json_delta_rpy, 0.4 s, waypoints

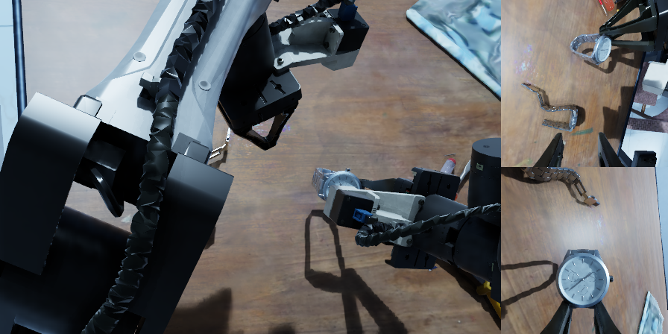R 270 -147 89, 64 30 -71, 77 -20 61, 23. L 309 -4 170, -15 -42 -90, -94 -22 26, 34. Camera 5 201 698, 42 -31 -85, -14 -95 28

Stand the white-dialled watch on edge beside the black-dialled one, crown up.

{"right": {"position": {"x": 32.4, "y": 8.8, "z": 19.3}, "rotation": {"roll": -4.8, "pitch": -21.6, "yaw": 12.9}, "grip": 0.09}, "left": {"position": {"x": 6.9, "y": -44.6, "z": -7.7}, "rotation": {"roll": 0.1, "pitch": 0.3, "yaw": -7.6}, "grip": 0.36}}
